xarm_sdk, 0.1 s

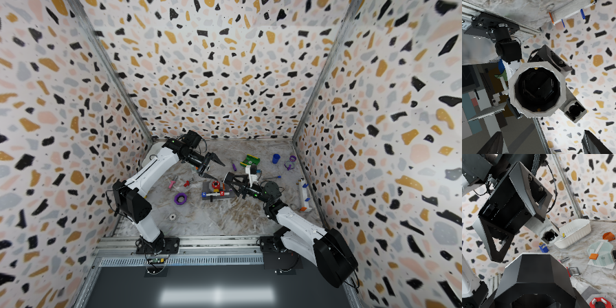R 223 -64 267, 43 90 9, 81 -34 -47, 58. L 243 -4 311, -31 -86 -41, 83 -45 32, 70. Camera -138 -48 898, 64 -2 -77, -1 -100 1
right.set_servo_cartesian([223.4, -64.1, 266.7, -79.5, -61.2, -34.8])
right.set_gripper_position(523)
left.set_servo_cartesian([243.0, -3.9, 310.8, 141.5, 58.7, 27.5])
left.set_gripper_position(635)

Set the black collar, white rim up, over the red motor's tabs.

right.set_servo_cartesian([220.3, -64.1, 283.2, -72.2, -62.5, -40.7])
right.set_gripper_position(155)
left.set_servo_cartesian([242.9, -3.8, 310.7, 141.5, 58.7, 27.6])
left.set_gripper_position(648)
